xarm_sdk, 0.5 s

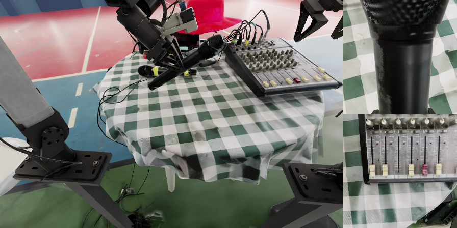R 257 -283 208, 36 6 -93, 18 -98 0, 92. L 250 38 136, -7 -70 -71, -100 2 7, 36. Camera -168 13 338, 73 11 -68, 10 -99 -5
right.set_servo_cartesian([256.8, -283.4, 207.5, 179.7, -21.6, 10.7])
right.set_gripper_position(845)
left.set_servo_cartesian([249.5, 37.9, 135.6, 174.0, -44.7, -87.1])
left.set_gripper_position(336)

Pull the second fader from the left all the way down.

right.set_servo_cartesian([257.0, -283.0, 204.6, 180.3, -21.2, 11.3])
right.set_gripper_position(846)
left.set_servo_cartesian([226.6, 41.7, 56.4, 179.3, -15.1, -82.7])
left.set_gripper_position(0)
